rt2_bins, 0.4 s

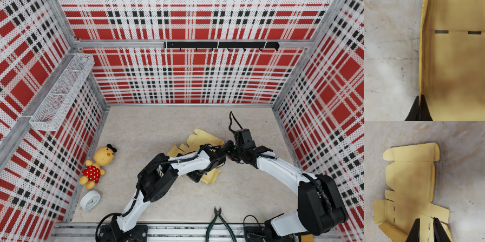R 351 -152 108, 51 32 -80, -37 -76 -53, 18. L 264 14 33, 19 31 -93, 86 -51 1, 2. Camera -96 57 911, 62 1 -78, 1 -100 0

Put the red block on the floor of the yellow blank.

0 128 128 128 128 128 128 207 128 128 128 128 128 128 255
